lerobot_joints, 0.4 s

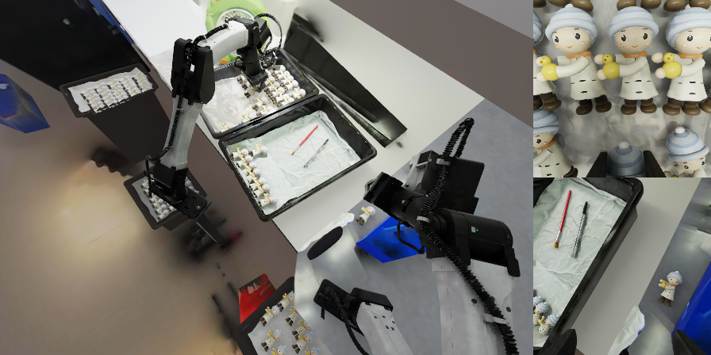R joints 19 57 62 -59 -7 20, 237 -207 226, 51 30 -81, 10 -95 -29, 70. L joints 4 138 126 -70 5 30, 504 327 72, 16 -7 -98, -45 -89 0, 25. Camera -84 -90 721, 38 24 -90, 54 -84 0
{"right_j1.pos": 19.4, "right_j2.pos": 57.4, "right_j3.pos": 61.7, "right_j4.pos": -58.8, "right_j5.pos": -6.5, "right_j6.pos": 20.2, "right_grip.pos": 74, "left_j1.pos": 3.5, "left_j2.pos": 137.5, "left_j3.pos": 125.9, "left_j4.pos": -69.5, "left_j5.pos": 5.0, "left_j6.pos": 29.7, "left_grip.pos": 27}

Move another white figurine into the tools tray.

{"right_j1.pos": 19.4, "right_j2.pos": 57.4, "right_j3.pos": 61.7, "right_j4.pos": -58.8, "right_j5.pos": -6.5, "right_j6.pos": 20.2, "right_grip.pos": 75, "left_j1.pos": 3.8, "left_j2.pos": 137.3, "left_j3.pos": 122.4, "left_j4.pos": -65.9, "left_j5.pos": 6.0, "left_j6.pos": 30.4, "left_grip.pos": 16}
